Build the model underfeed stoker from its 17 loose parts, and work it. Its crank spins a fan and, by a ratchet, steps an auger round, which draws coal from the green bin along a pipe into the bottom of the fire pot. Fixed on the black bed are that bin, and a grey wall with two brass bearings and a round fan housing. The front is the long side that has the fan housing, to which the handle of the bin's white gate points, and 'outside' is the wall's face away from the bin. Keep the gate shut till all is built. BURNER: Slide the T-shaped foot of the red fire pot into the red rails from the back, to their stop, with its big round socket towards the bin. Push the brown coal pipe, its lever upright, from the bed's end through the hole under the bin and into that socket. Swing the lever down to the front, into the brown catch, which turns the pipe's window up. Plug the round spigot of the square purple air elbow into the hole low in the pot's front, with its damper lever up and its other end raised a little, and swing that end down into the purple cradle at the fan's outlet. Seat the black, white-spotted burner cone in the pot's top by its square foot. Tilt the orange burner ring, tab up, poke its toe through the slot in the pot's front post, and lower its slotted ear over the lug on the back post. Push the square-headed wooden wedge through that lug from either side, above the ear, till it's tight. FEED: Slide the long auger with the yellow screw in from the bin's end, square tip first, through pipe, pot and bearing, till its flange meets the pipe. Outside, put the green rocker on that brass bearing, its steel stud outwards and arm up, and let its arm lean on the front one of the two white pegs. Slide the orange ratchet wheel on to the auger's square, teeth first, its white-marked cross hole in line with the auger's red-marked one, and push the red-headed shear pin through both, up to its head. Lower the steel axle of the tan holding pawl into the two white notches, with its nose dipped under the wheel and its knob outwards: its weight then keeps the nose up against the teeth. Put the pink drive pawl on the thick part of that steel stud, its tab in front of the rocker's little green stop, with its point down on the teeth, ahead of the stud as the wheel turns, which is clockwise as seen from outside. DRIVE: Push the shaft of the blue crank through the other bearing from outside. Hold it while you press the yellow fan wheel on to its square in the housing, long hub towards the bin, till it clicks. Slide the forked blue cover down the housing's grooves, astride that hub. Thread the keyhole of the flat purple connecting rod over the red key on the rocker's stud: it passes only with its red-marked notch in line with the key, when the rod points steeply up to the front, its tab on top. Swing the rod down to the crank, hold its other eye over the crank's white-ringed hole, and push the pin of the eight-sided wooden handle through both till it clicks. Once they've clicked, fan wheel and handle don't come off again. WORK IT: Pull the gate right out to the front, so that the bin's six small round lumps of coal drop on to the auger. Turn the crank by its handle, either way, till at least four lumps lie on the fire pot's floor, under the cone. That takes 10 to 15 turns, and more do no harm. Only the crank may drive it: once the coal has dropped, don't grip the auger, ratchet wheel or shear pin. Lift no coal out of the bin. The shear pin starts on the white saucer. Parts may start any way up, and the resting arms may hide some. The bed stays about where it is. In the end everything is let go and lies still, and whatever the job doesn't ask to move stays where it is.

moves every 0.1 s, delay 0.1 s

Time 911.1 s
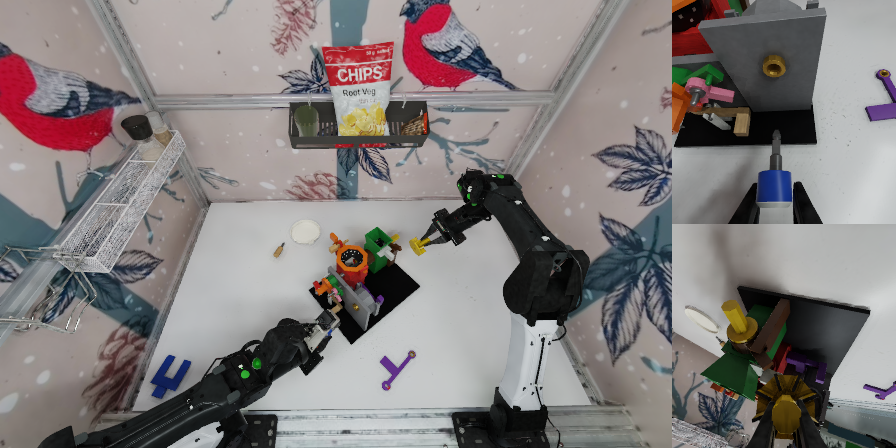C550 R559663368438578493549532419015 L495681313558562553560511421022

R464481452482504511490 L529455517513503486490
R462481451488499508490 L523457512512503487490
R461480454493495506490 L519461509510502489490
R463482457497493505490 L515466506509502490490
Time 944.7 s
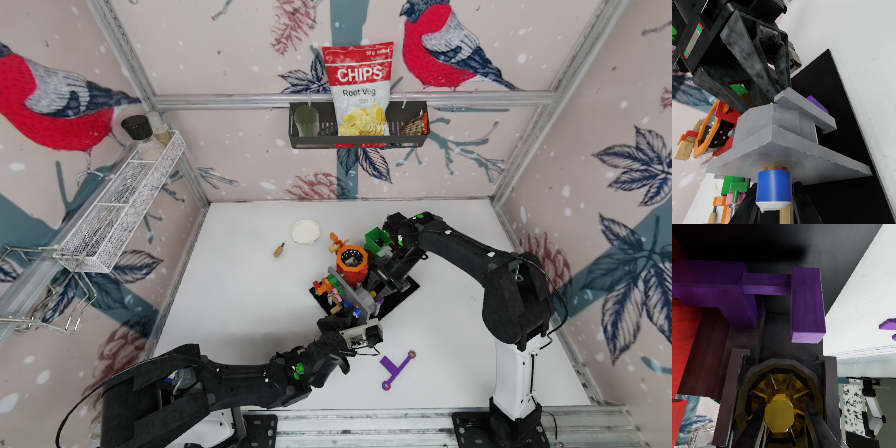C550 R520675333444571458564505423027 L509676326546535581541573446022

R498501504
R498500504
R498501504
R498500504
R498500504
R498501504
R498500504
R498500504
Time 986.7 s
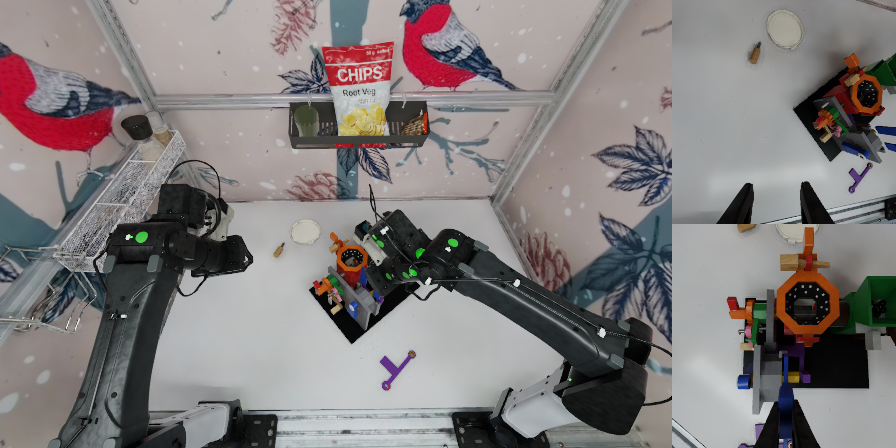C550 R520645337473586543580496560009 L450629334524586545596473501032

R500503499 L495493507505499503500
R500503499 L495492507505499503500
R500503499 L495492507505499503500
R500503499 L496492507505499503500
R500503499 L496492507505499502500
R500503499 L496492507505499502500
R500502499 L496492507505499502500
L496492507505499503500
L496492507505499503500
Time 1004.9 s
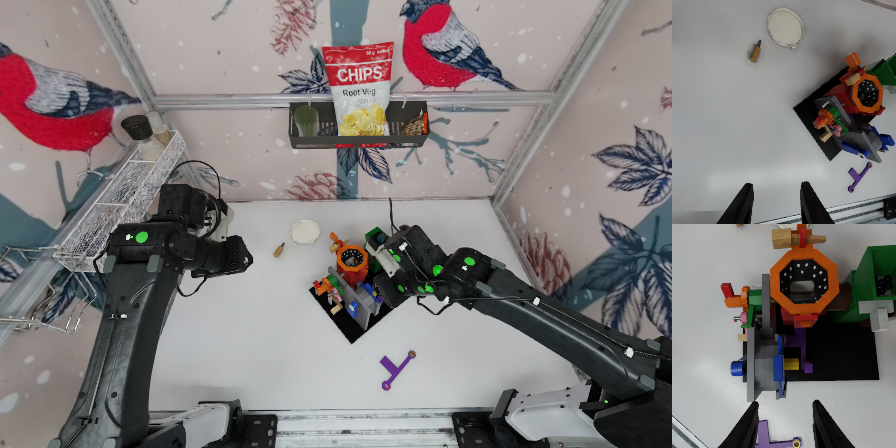C550 R526649334467584543583504555039 L450629334524586544596472501032

R497490509492509525500
R493487510493509527500
R490482512494507529500 L506501502499503500500
R489478514495506531500 L513504504498505501500
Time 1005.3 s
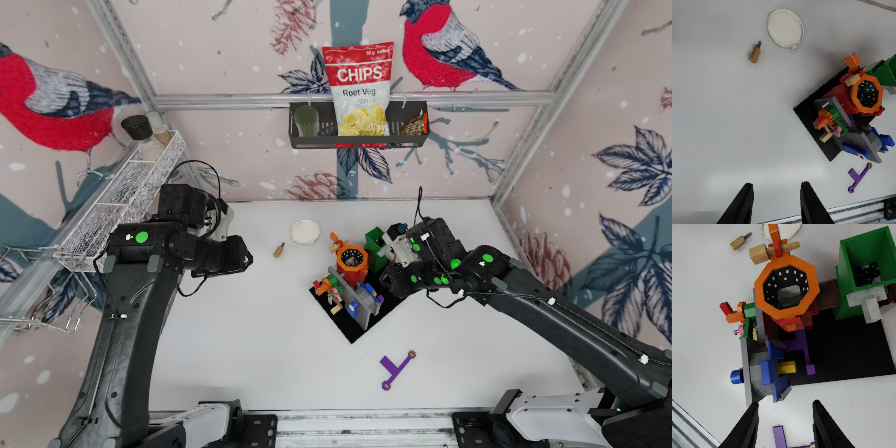C550 R529648337457580541587525543039 L451629334524586544596472501032

R489478515496505531500 L526510504494510501500
R489478514496504530500 L535515504492512502500
R487479510498501525500 L530513503492510502500
R487477510499500524500 L530512500493510502500
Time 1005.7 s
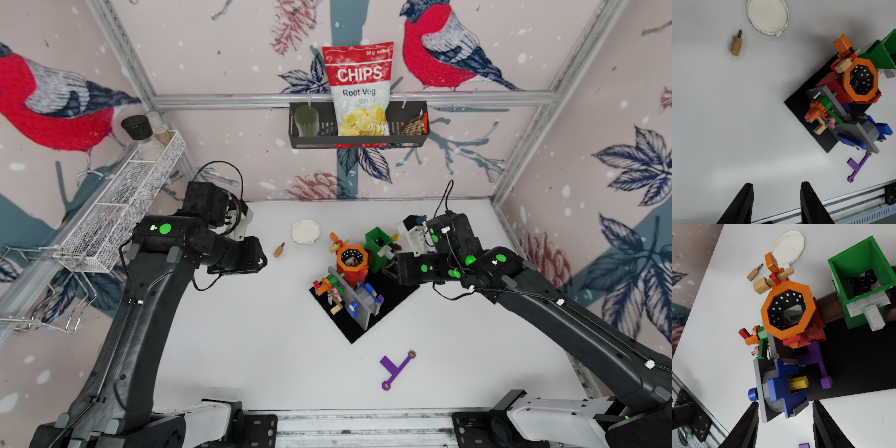C550 R530646342442570542582547533039 L461634335529589534596473490032

R489476510499499524500 L531511498493511503500
R491477510499499523500 L531511497493511503500
R492480512499498523500 L534514494492512504500
R491483514498497523500 L534515492491512504500
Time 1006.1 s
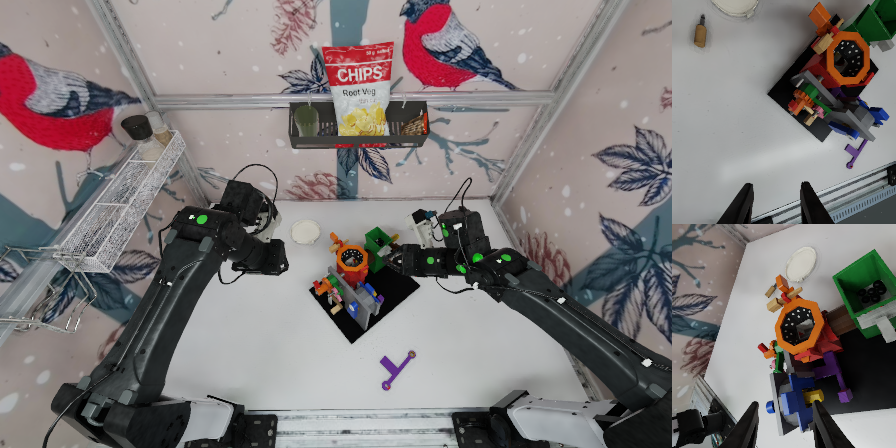C550 R530643345433562542574560529039 L470638335530592526595475480032

R491485514498497522500 L532514491492512504500
R492483514498495521500 L532514489492512505500
R491484514498494521500 L531516486492512506500
R492485512499494520500 L529514486493511506500
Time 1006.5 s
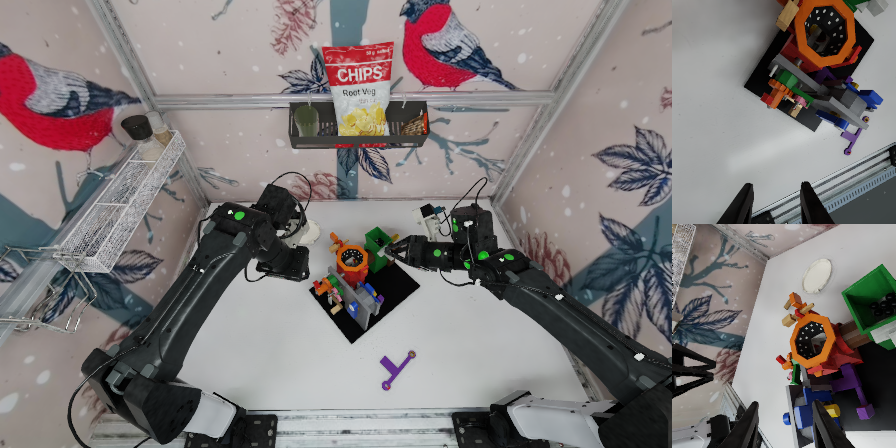C550 R531640349424550542563573527039 L481643332529594515592477468032

R492487509499494517500 L529515484493511506505
R492488506500493514500 L529516482493511507505
R492489506501494511500 L527515482493511506500
R493492503501495508500 L527516480493511507500
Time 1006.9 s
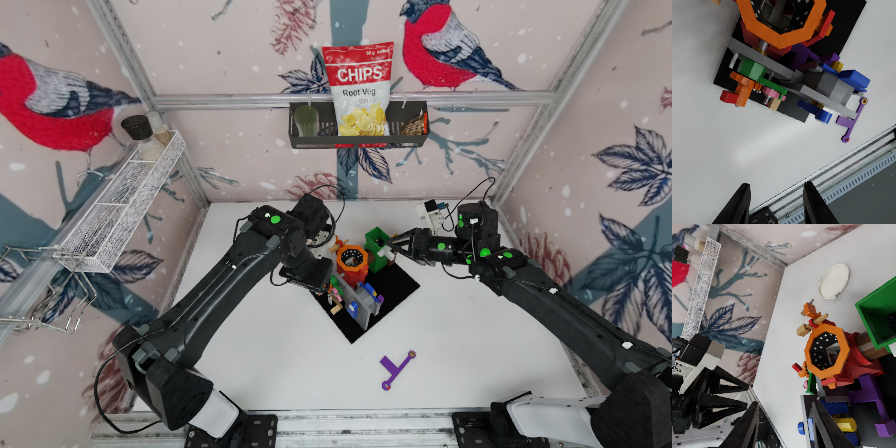C550 R531637352417540539552582526039 L492648327526596506587479456036

R493496501501495506500 L526516478493512508500
R494498501500496504500 L524515478494511507500
R495497503501497503500 L524516475494511508500
R496496504503498502500 L523516474494511508500
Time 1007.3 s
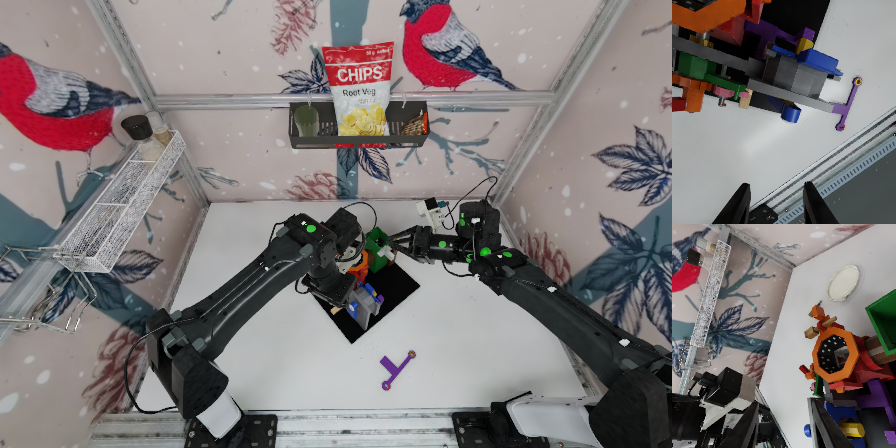C550 R530636353415537538548583527039 L501653320521598497581481444036

R496495505503499501500 L521516475495511509500
R496495505503499501500 L521517473495511509500
R496495505503499501500 L519517472495511510500
R496495505503499501500 L516515473495510509500
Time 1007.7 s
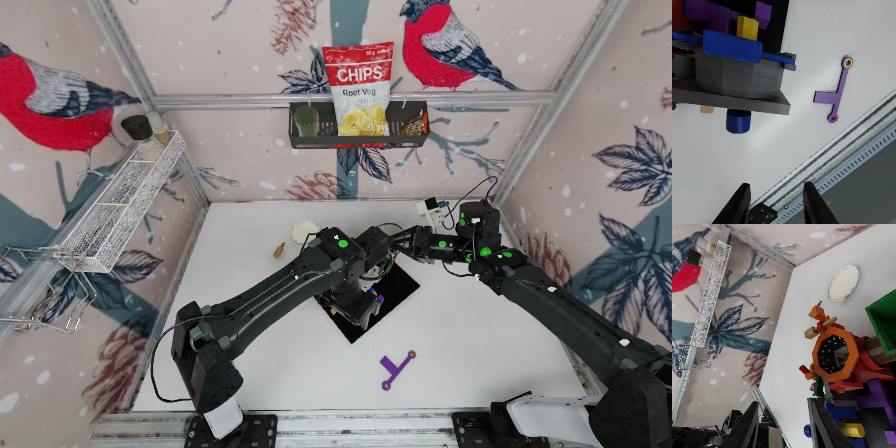C550 R530636353415537539548583527039 L511659311514599491572484433036

R496495505503499501500 L516518472495509510500
R496495505503499501500 L515520471495508511500
R497494504503499501500 L514519472496507511500
R498493502503499501500 L515522475497505510505
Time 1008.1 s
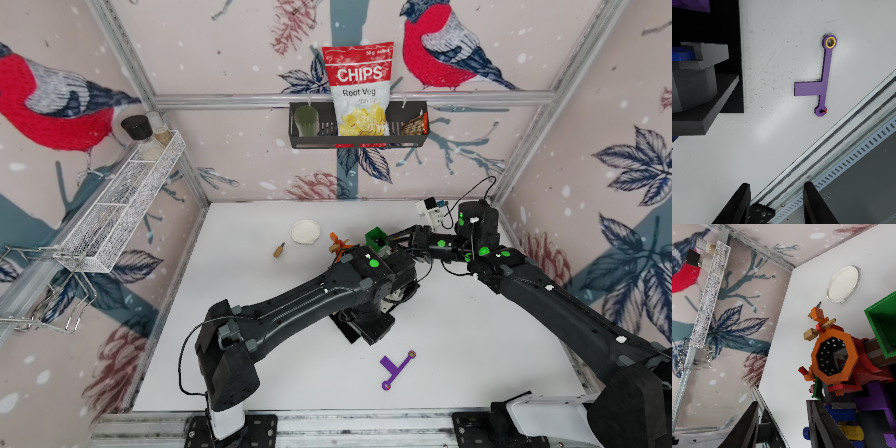C550 R530636354415536539548583528039 L517665303507599487566486426036

R498493501 L517525479497502510505
R498494501 L516523484498500509500
R498494501 L520528492499495509500
R498494501 L521531498500491508500
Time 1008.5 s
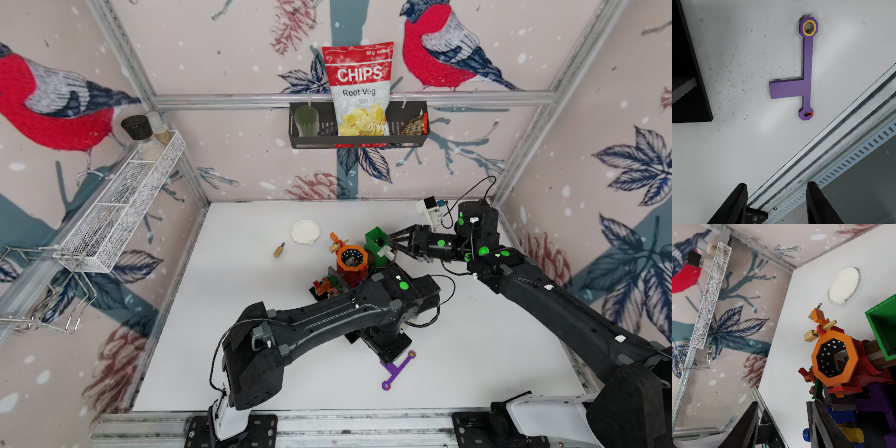C550 R530636354415536539548583528039 L523672296499599484563488423041

R498494501 L517528502500491507500
R498495501 L521523509503491504500
R499496501 L527517515507491500500
R499497500 L525510514507493499500
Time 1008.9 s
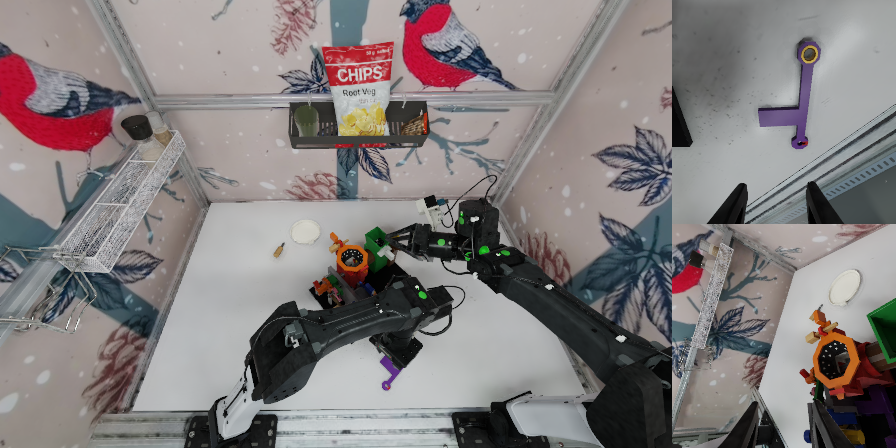C550 R530635354415535539548583529039 L532681298497599486570492429041

R499498500 L527510511509496498500
R499498500 L529510509510499497500
R499498500 L522509506508500499500
R499498500 L513517500505500502500
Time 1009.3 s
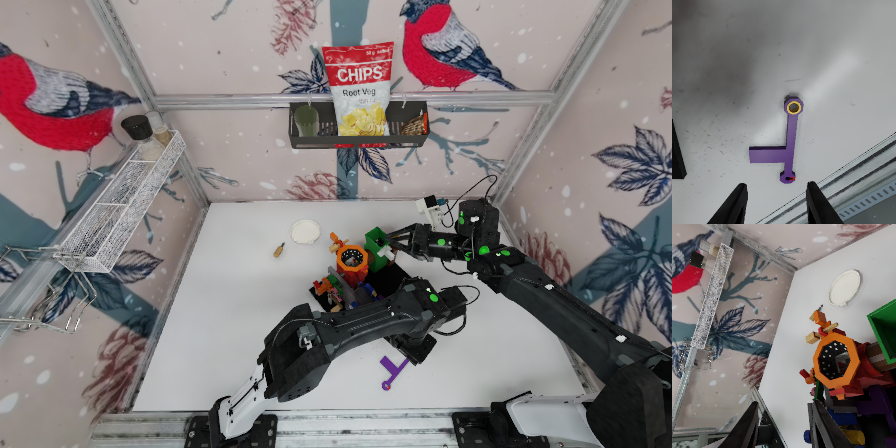C550 R530635354415535539548583529039 L542683301504600495570494429041

R499498500 L503523496503500505500
R499498500 L499526493502501507500
R499498500 L496525492501501507500
R499498499 L494524494500500507500
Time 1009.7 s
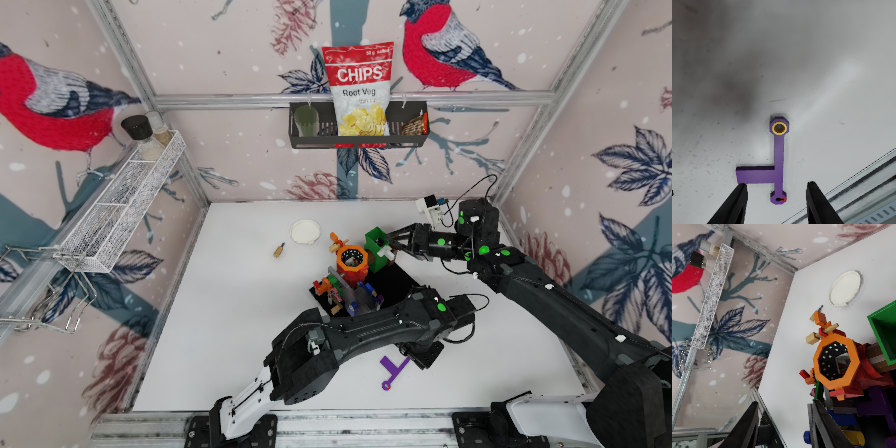C550 R530635354415535539548583530039 L545687300504600498569496428041

L493522497500500506500
L493518499500499506500
L492515499500499506500
L492513498500499506500
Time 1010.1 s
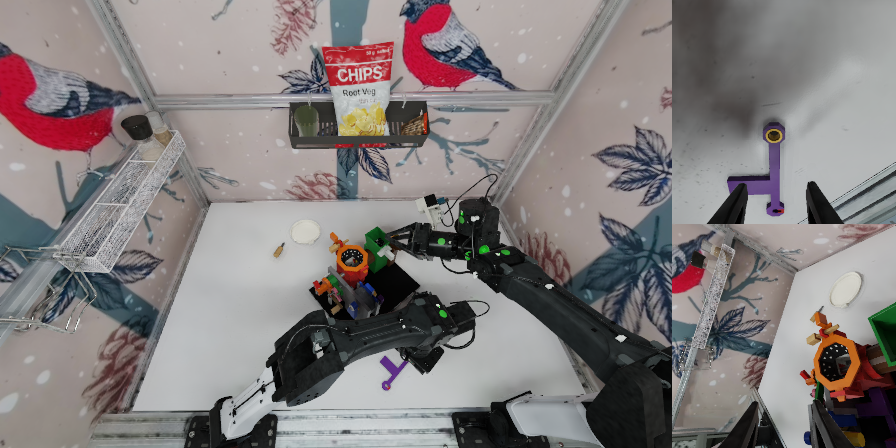C550 R530635354415535539548583530039 L545690299503600498569496428041

L492509498499500505500
L492505498499500505500
L492502498499500504500
L492499498499500504500
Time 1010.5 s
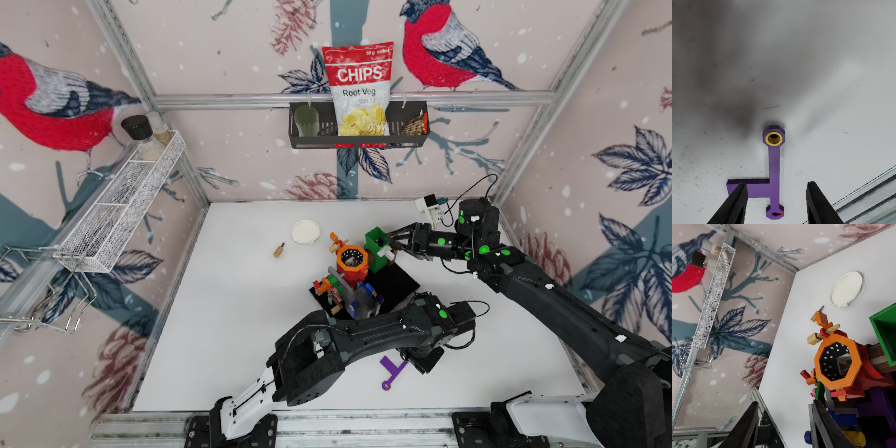C550 R530634354415535539547583530039 L545690299503600498569496428041

L493496499499500503500
L493496499
L493496499
L493496498
L493496498
L493496498
L493496498
L493496498
L494496499
L497496499
L499497500
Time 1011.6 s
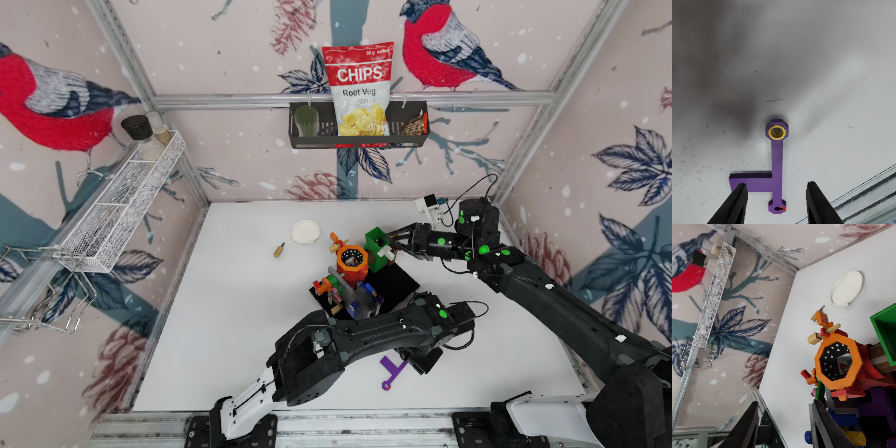C550 R530634354415535539547583530039 L544690299501600498569497428041

L500497500
hold
hold
hold
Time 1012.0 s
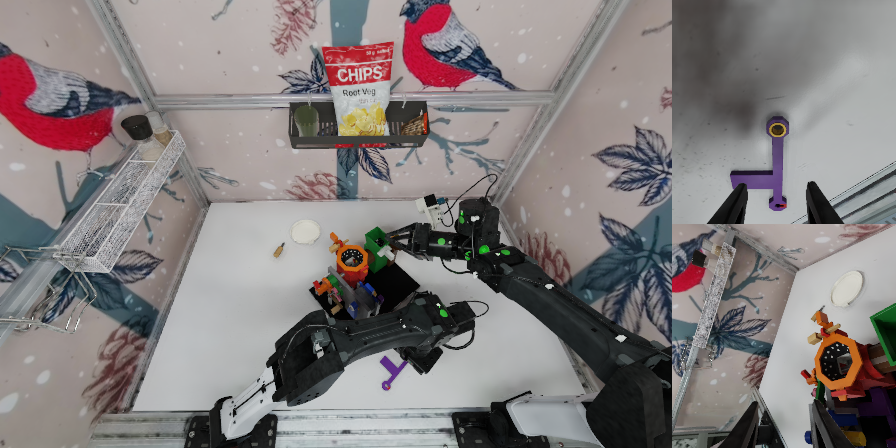C550 R530634354415535539547583530039 L544690299501600497569498428041

hold
hold
L499504500
L499510499
L498518498500501501500
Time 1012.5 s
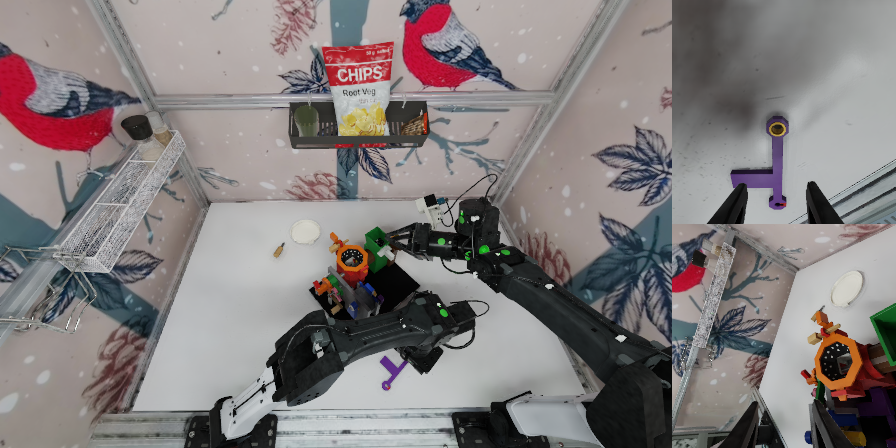C550 R530634354415535539547583530039 L544689299501600497569498428041

L497524498
L497526498
L499521499
L500519500500501501500
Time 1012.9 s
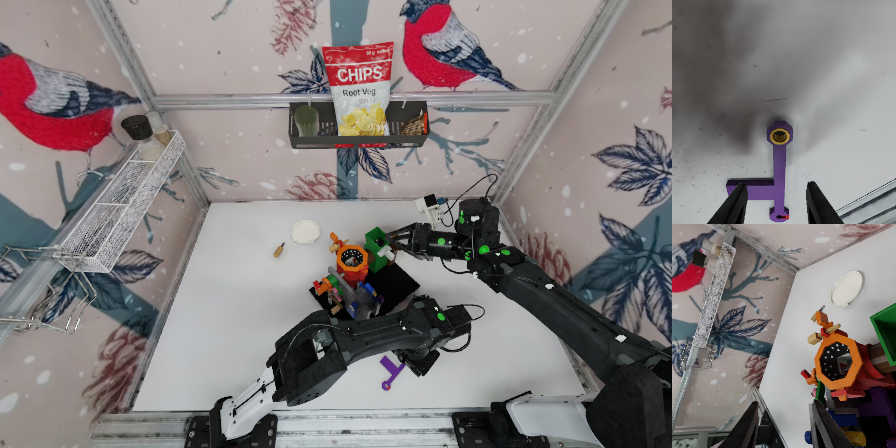C550 R530634354415535539547583530039 L543694298500600497569498428041

L501517500
L499520499
L498520499
L497521498
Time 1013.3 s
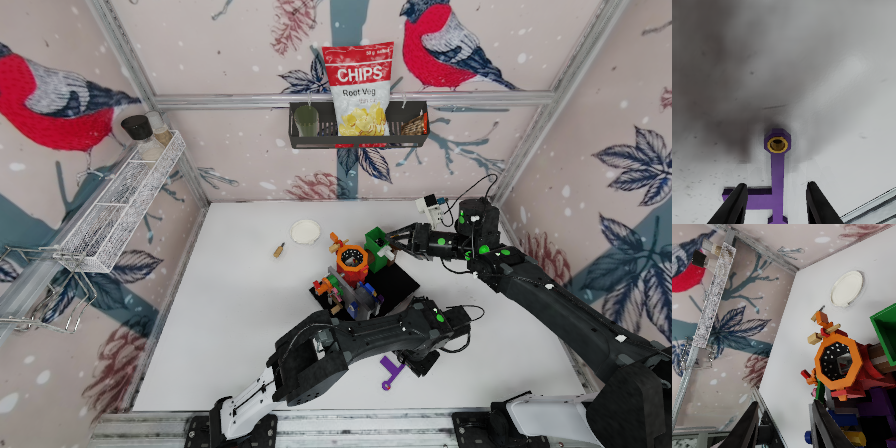C550 R530634354415535539547583530039 L543695299501600498569497428041

L497520498
L496520498
L496519498499501503500
L496515498
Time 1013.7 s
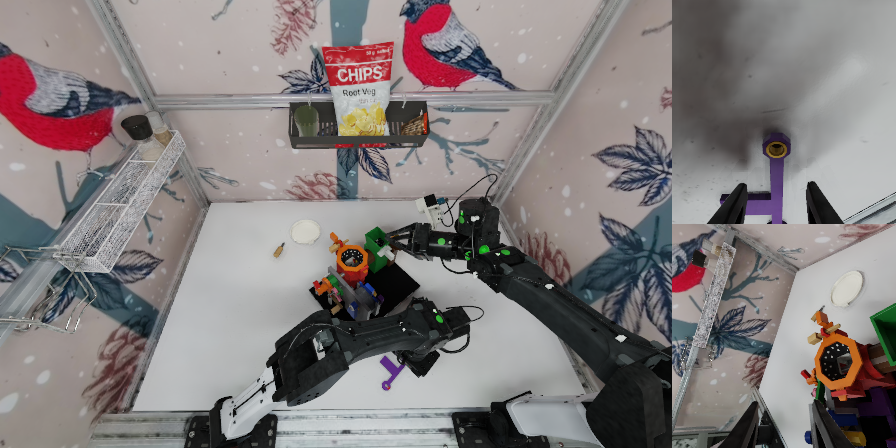C550 R530634354415535539547583530039 L544696299502600498569497428041

L497511499500500502500
L497511499
L497511499
L497511499
L497511499
L497511499
L497511499
L497511499
L497511499
L497511499
L498510499
L499508499
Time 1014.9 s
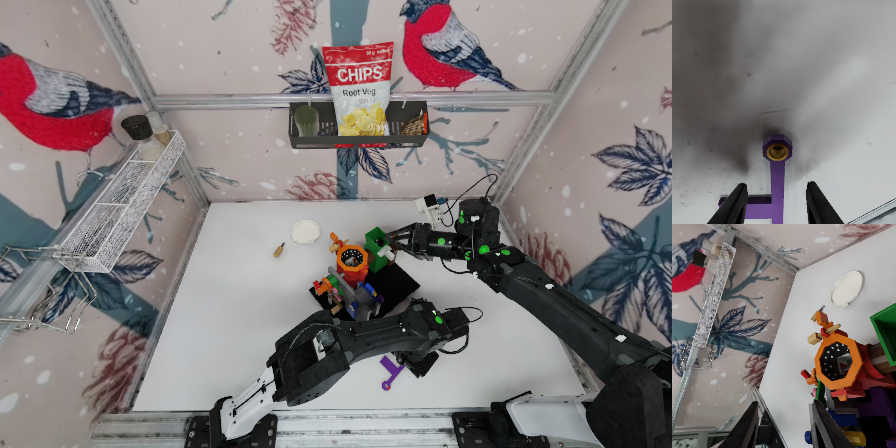C550 R530634354415535539547583530039 L543697299502600498569497428041

L499505499
L499502499
hold
hold
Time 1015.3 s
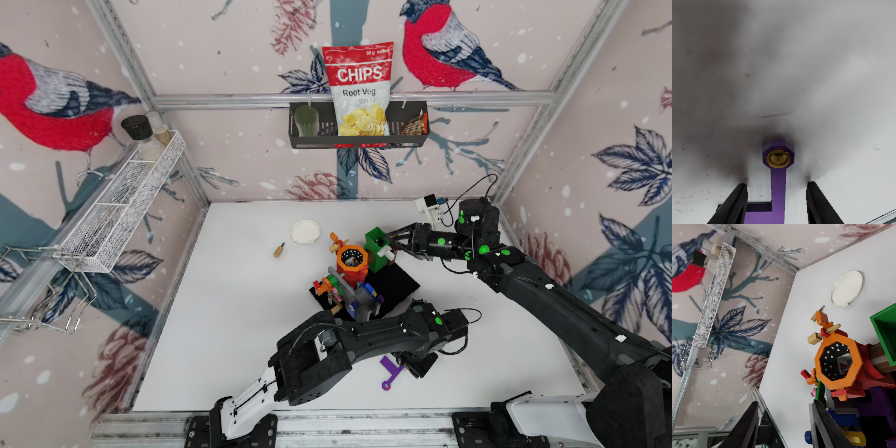C550 R530634354415535539547583530039 L543698299501600498569498428041

L500501499500501500460
L500501499500500500460
L500501500500500500481
L500500500500500500492
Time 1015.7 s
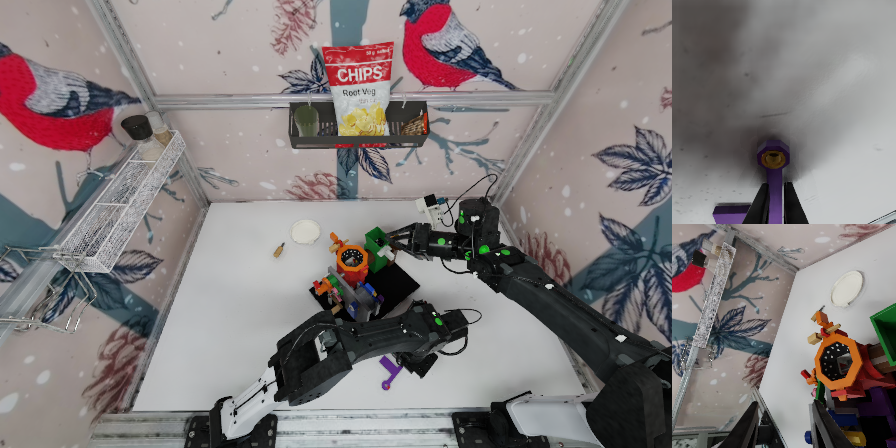C550 R530634354415535539547583530039 L543698298501600498569498428009

L500500500500500500492
L500500500500500500492
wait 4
R494499502 L501489500500500499492
R488498504500499501500 L503477501501501497492
R484499507500499502495 L501464502500504496492
R480503510500500501495 L499452504500507494492
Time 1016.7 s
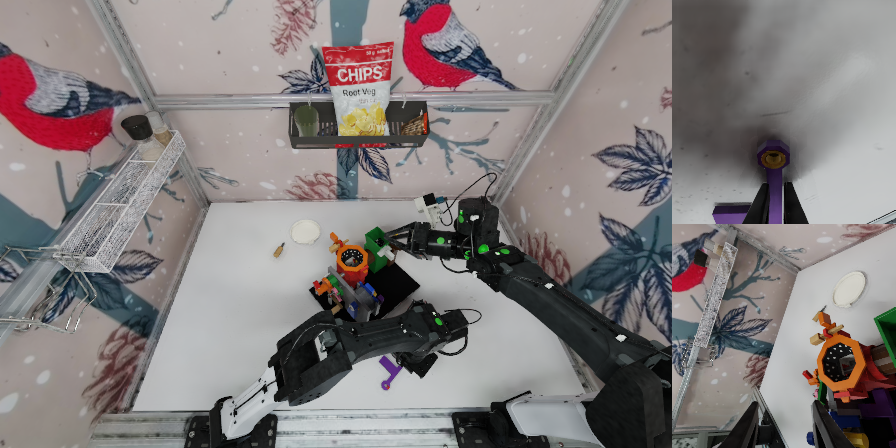C550 R528634354414534538547583531038 L543698298500600497569498428009

R482506511501501501495 L492446502499514493492
R484505511501502501495 L484444499497519493492
R490501510502502501495 L478445490495520494492
R494499508502502501495 L471452482493519497492
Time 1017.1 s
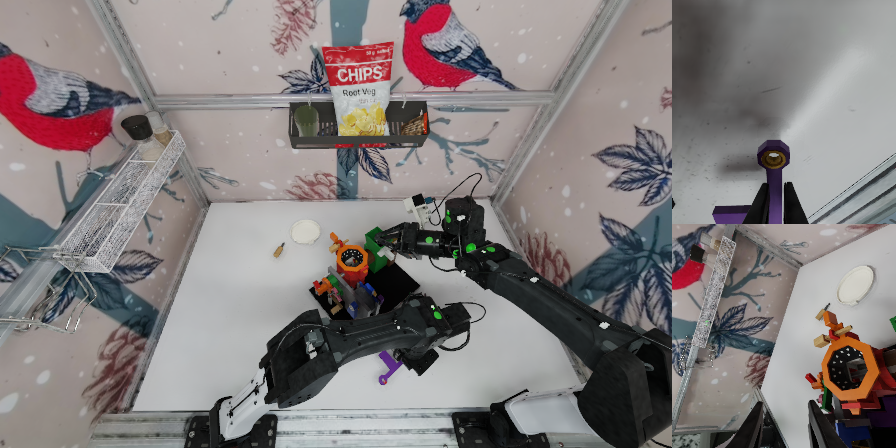C550 R523636356414535536546583530031 L541688298503600498559496419009

R497497507502502501495 L476465481493514498492
R499501505 L475465484494512498492
R501505504501501499500 L473461488495510497492
R501506504 L477464491496508497492
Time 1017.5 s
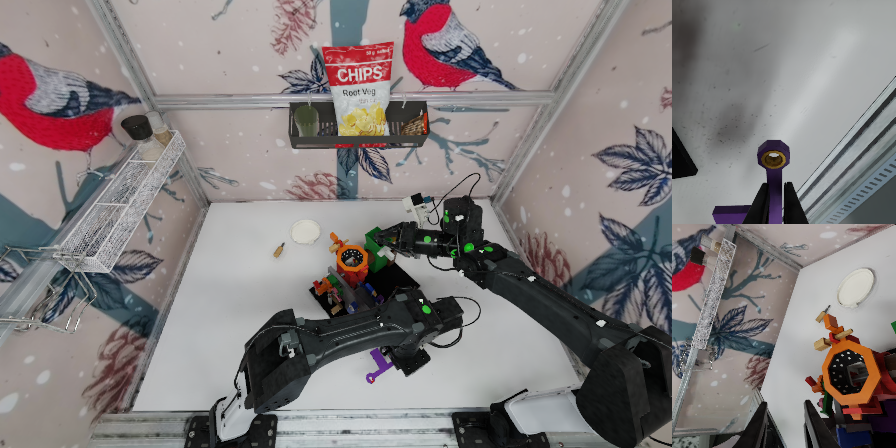C550 R523636356414534537546583531026 L532679294502600493546493412009

R501506503 L477460503499508495492
R501506503 L476460514502509494492
R500506503 L477463517503509494492
R500506503 L480459520505511491492
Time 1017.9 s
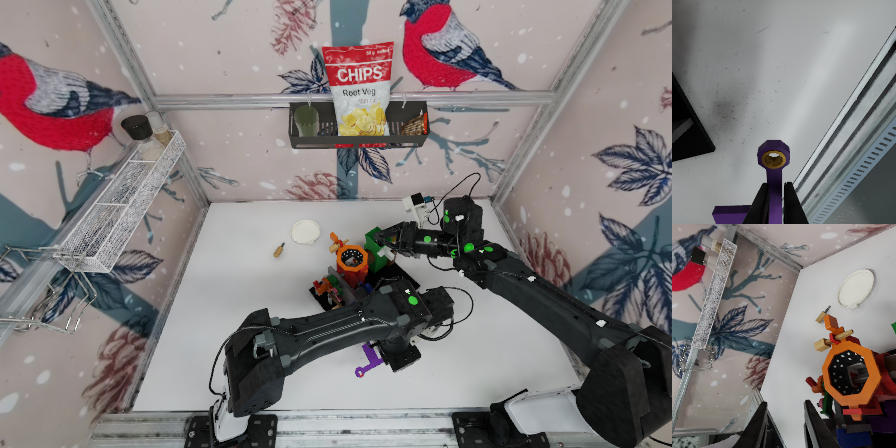C550 R523636356414534537546583531026 L527671296504600493541492409009

R500506503 L485456521507515489492
R501506503 L488459520507514490492
R500506503 L491461525509517489492
R500506502 L495461529511520487492
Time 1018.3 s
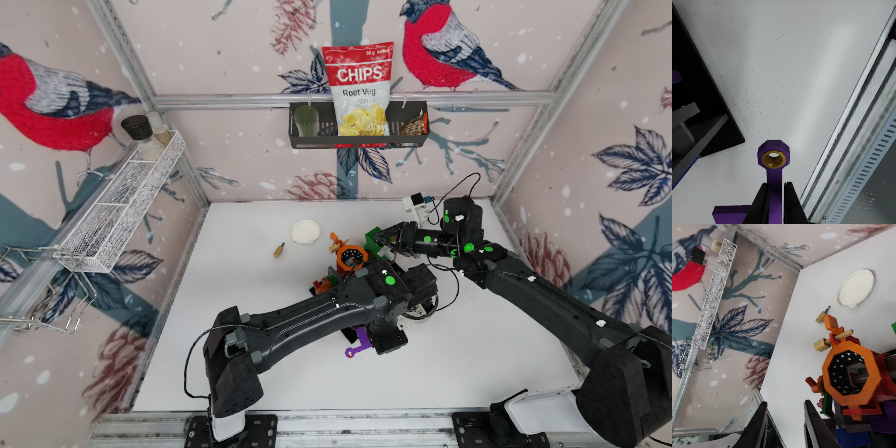C550 R523636356414534537546583531026 L523662303511599497528494404009

R500506502 L499460532513524486492
R500506503 L502459533515526484492
R501506503 L505459532516527484492
R501506503 L504460532517527485492
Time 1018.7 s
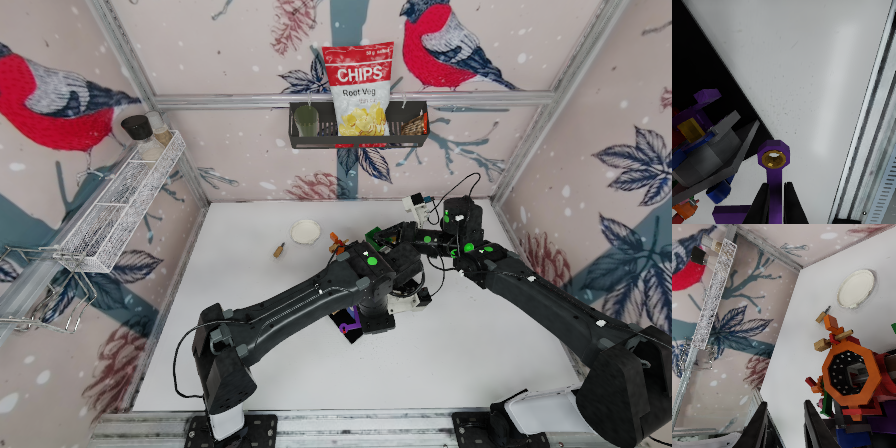C550 R523636356414534537546583531026 L520658312517599502510500401009

R500506503 L503459533518527486492
R500506502 L502458533519527486492
R500506502 L501457532520526487492
R500506502 L501455531521526487492
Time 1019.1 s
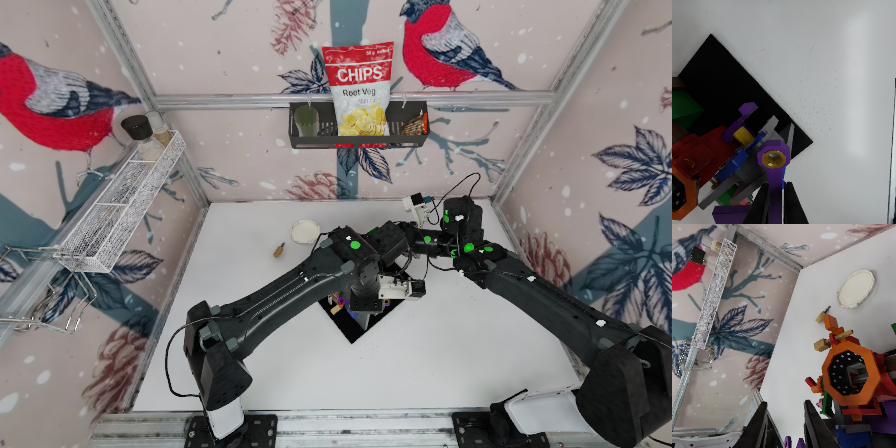C550 R523636356414534537546583531026 L518654322524597510487513402009

R500506502 L501454533523526488492
R500506502 L501455535523525489492
R501505503 L503460526519519490492
R501505502 L506466524516516491492
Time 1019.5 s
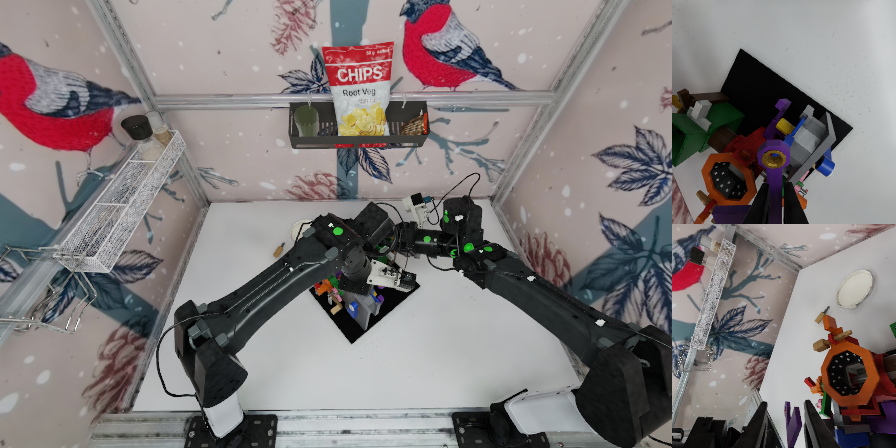C550 R523636357414534538547583531026 L516649333530593520468529410009

R500503501 L507472522514514492492
L507475524513513492492
L507479524511511493492
L508481521510509493492
